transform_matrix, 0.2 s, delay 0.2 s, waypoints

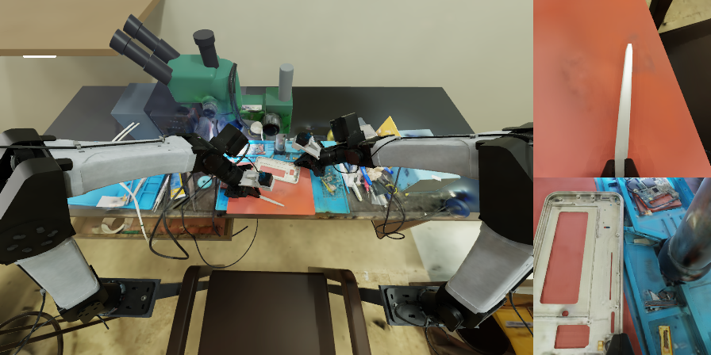R 399 -94 20, 19 75 -64, 97 -24 0, 1. L 282 41 19, -14 -57 -81, -96 28 -3, 8. Camera 53 -2 541, 48 2 -87, 2 -100 -1
right matrix: 0.155 0.970 0.187 0.399 0.617 -0.243 0.749 -0.094 0.772 -0.001 -0.636 0.020; gripper: 0.001
left matrix: -0.248 -0.958 -0.143 0.282 -0.768 0.285 -0.574 0.041 0.590 -0.033 -0.806 0.019; gripper: 0.008

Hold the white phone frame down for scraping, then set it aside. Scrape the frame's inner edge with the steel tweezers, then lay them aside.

right matrix: 0.195 0.965 0.172 0.399 0.646 -0.259 0.718 -0.098 0.738 -0.029 -0.674 0.019; gripper: 0.000
left matrix: -0.222 -0.961 -0.166 0.276 -0.805 0.277 -0.524 0.047 0.550 0.018 -0.835 0.015; gripper: 0.000
